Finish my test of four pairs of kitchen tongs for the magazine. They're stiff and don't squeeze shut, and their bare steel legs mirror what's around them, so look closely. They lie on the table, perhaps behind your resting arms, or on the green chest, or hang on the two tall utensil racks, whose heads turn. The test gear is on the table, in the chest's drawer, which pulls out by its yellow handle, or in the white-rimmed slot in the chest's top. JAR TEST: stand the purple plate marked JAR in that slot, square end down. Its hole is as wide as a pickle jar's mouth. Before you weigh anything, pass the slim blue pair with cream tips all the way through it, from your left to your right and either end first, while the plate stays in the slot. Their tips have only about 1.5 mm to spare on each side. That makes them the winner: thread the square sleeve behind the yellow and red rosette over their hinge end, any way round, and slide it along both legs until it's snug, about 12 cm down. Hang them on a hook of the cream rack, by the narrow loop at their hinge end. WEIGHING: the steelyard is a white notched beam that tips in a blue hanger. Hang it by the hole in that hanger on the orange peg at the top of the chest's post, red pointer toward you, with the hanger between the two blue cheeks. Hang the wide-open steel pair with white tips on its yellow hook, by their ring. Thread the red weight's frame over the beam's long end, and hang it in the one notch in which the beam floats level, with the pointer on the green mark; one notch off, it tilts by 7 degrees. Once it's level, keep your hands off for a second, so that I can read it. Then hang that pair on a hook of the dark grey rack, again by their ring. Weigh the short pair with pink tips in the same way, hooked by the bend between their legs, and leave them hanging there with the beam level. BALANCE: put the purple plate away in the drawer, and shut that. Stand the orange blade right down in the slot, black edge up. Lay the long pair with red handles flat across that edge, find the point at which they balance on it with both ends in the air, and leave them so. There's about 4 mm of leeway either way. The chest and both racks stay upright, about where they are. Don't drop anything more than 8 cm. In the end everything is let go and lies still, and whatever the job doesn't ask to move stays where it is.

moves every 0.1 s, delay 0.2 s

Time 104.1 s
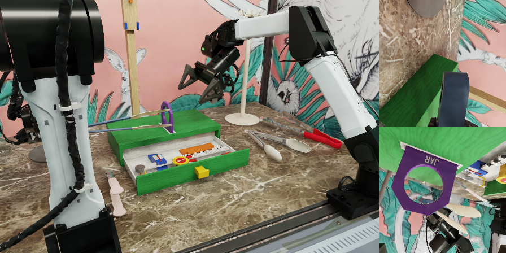C523 R501559453431560459564522426093 L431573418494547588477413544019

L478504505496480504490
L474505505496478504490
L472504506496477505490
L479502509497480505490
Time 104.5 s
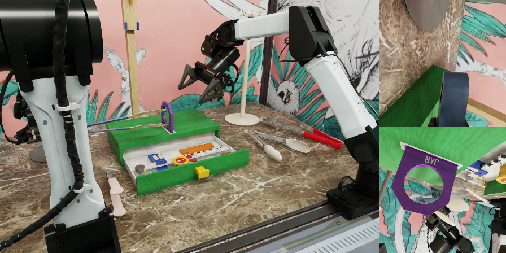C523 R501559453431560459564522426093 L428574419482548586475414544019

L487500510499483504490
L492499509500488503490
L494499507500491502490
L495498506500493502490
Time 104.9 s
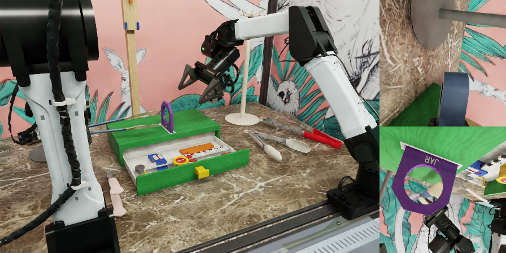C523 R501559453431560459564522426093 L426576420469551580472414543019

L498497508501494502490
L500498509501496502490
L501499509500496501490
L498499507500496501490
